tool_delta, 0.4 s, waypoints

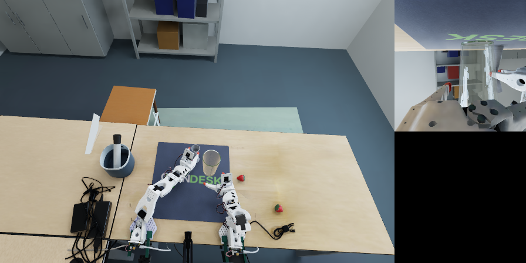R 129 900 353, -18 21 96, -98 -3 -18, 92. L 10 896 468, 58 8 81, 81 1 -58, 43. Camera 971, 2 83 55, 100 -3 0

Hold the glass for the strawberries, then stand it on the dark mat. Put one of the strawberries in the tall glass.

R511478487514523527501 L497506464499501500501
